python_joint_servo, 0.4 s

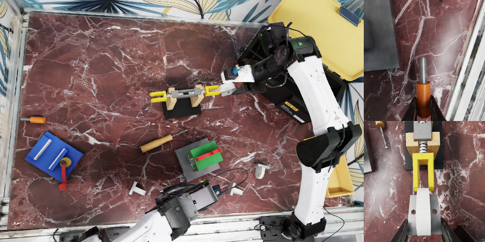R joints 14 140 139 -86 -26 -83, 449 -118 116, -8 44 -89, 99 13 -2, 40. L joints -65 78 44 -39 2 8, 107 54 63, 7 -28 -96, -96 -27 1, 16. Camera 153 197 857, 23 -18 -96, -4 -98 17
right.servo_j([0.243, 2.439, 2.428, -1.501, -0.453, -1.452])
right.gripper.move(0.040)
left.servo_j([-1.137, 1.360, 0.774, -0.685, 0.041, 0.142])
left.gripper.move(0.016)

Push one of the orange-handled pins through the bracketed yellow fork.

right.servo_j([0.243, 2.441, 2.428, -1.501, -0.453, -1.452])
right.gripper.move(0.000)
left.servo_j([-0.914, 1.122, 1.004, -0.947, 0.230, -0.088])
left.gripper.move(0.000)
